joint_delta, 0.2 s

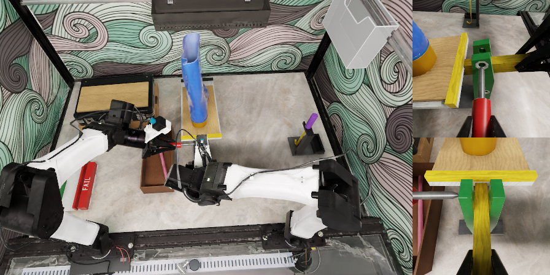R joints 72 90 63 -45 45 63, 211 -27 155, 75 0 -66, 1 -100 1, 16. L joints -18 87 55 -28 57 54, 273 71 169, 2 -89 -46, -100 -3 3, 17. Camera -124 -23 853, 52 -2 -85, -5 -100 -1

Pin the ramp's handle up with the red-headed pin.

R487488550448490478484 L500500500499500502483
